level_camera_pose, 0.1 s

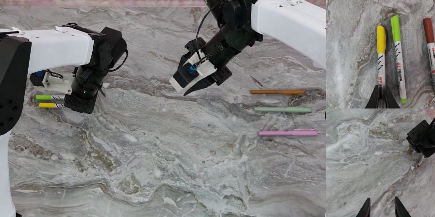R 37 576 432, -61 78 -15, -64 -37 68, 33. L -221 697 463, -42 90 11, 12 -6 99, 9. Camera 724, -1 84 54, 100 1 0
R509644358439578485436463568033 L445674366458590511512494599009

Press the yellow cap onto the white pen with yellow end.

L440676361450587503506500600000
